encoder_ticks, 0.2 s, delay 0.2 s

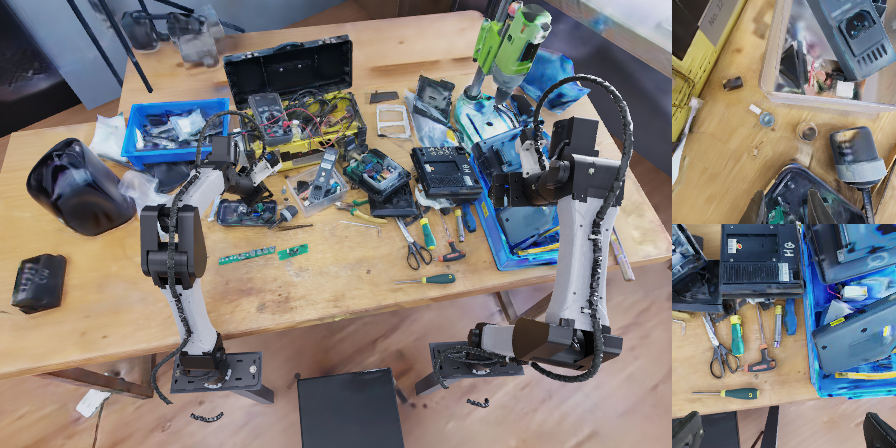R joints -14 77 97 -84 -7 -12, 274 -358 311, 47 1 -88, -1 -100 -1, 93. L joints -5 117 85 -35 26 46, 461 198 78, 32 -46 -83, -83 -56 0, 26. Camera -146 19 989, 48 -1 -88, -5 -100 -1
1892,2923,3156,1098,1974,1917,93,1992,3379,3021,1644,2342,2566,26

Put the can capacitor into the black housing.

1892,2923,3156,1098,1974,1917,93,1972,3459,3153,1490,2341,2684,25
